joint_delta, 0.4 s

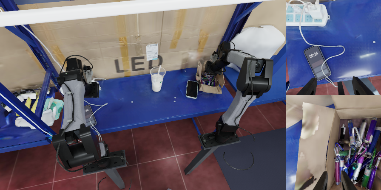R joints -17 99 73 -40 -12 9, 399 -393 103, 44 8 -89, -35 -90 -25, 23. L joints 5 69 71 -65 7 12, 278 321 212, 45 -6 -89, -14 -99 -1, 58. Camera -248 159 815, 61 -12 -79, -19 -98 -1

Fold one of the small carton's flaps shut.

R509478580379535279501 L500500500500500500501
